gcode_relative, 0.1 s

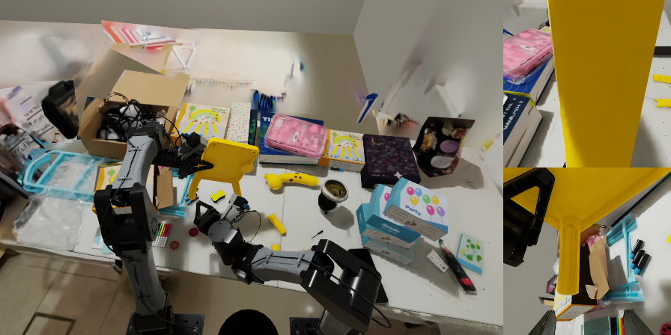R 298 139 167, 83 52 -21, 5 -44 -90, 54. L 421 134 228, 14 -91 -38, -99 -14 -2, 12. Camera -72 10 849, 62 -1 -79, 2 -100 3

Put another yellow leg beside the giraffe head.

T1 G91 G1 X2.0 Y1.7 Z1.2 A0.6 B0.0 C0.1 S54.6
T2 G91 G1 X0.0 Y0.0 Z0.0 A0.0 B0.0 C0.0 S0.0
